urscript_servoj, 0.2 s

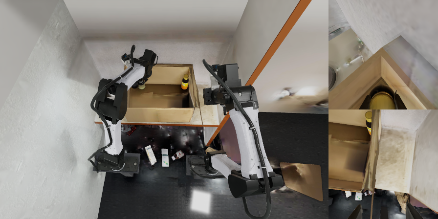R joints 10 63 78 -73 0 0, 246 -187 642, 54 9 -84, 17 -99 0, 47. L joints -17 116 90 -44 -40 -61, 465 199 487, 46 54 -71, 78 -63 2, 24. Camera -154 -14 1269, 46 3 -89, 4 -100 -1
servoj([0.1680, 1.0914, 1.3608, -1.2667, 0.0056, 0.0061]) # right
rq_move(125) # right
servoj([-0.3016, 2.0170, 1.5746, -0.7655, -0.7007, -1.0628]) # left
rq_move(188) # left

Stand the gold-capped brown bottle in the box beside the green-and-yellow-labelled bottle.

rq_move(124) # right
servoj([-0.3007, 2.0241, 1.5604, -0.7640, -0.6961, -1.0520]) # left
rq_move(255) # left
